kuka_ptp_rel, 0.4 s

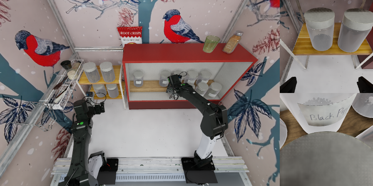R joints 20 107 93 -40 27 32, 479 -219 198, 63 -26 -73, -36 -93 2, 80. L joints 16 52 44 -19 14 7, 321 354 256, 90 0 -44, 0 -100 0, 92. Camera -123 66 883, 65 0 -76, -1 -100 0

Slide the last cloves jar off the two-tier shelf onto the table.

R: PTP_REL {A1 0.04, A2 -0.38, A3 0.27, A4 -0.61, A5 0.25, A6 0.19}
R: GRIP(91.8)
